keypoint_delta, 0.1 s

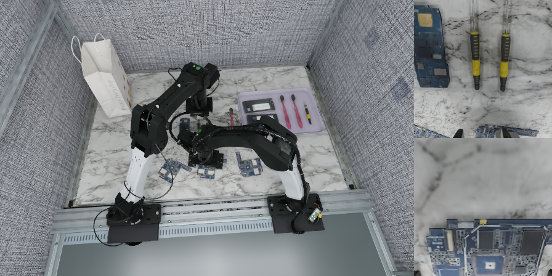R -20 886 352, 1 100 0, 99 -1 -10, 90. L -44 774 521, 0 100 -1, 100 0 3, 26. Camera 902, -2 88 48, 100 2 0

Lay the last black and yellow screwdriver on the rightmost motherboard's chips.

R500485500496501499505501498 L500500500504500500495500500
